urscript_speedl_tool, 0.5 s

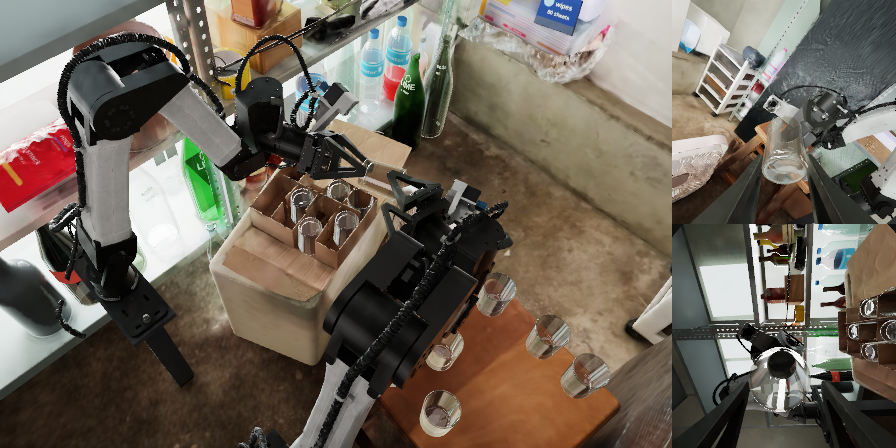R 89 681 514, -57 1 82, -4 100 -4, 75. L 45 672 559, 91 1 -41, -31 -64 -71, 45. Camera 960, 0 83 56, 100 0 0

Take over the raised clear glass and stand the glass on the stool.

speedl(in_tool([-0.002, 0.002, 0.022, -0.01, -0.01, 0.01]), a=5) # right
rq_move(51) # right
speedl(in_tool([0.000, 0.000, 0.000, 0.00, 0.00, 0.00]), a=5) # left
rq_move(255) # left
